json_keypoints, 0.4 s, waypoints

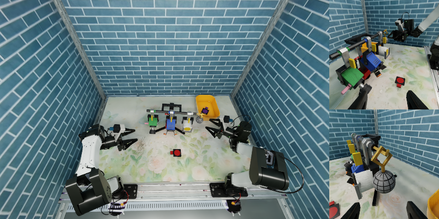R 323 -226 185, 54 84 -5, 84 -54 -1, 64. L 217 209 247, 33 -94 -12, -94 -34 1, 55. Camera -127 61 877, 64 -2 -77, -2 -100 1
{"right": {"points": [258.5, -327.1, 191.0, 287.7, -203.5, 185.4, 358.2, -248.6, 184.5]}, "left": {"points": [176.9, 321.5, 261.6, 181.7, 196.7, 247.7, 252.1, 221.8, 247.2]}}

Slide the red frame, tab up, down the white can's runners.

{"right": {"points": [200.5, -294.5, 199.1, 225.5, -171.8, 176.7, 294.6, -217.5, 161.8]}, "left": {"points": [176.9, 321.6, 261.8, 181.9, 196.8, 247.7, 252.1, 221.9, 247.4]}}
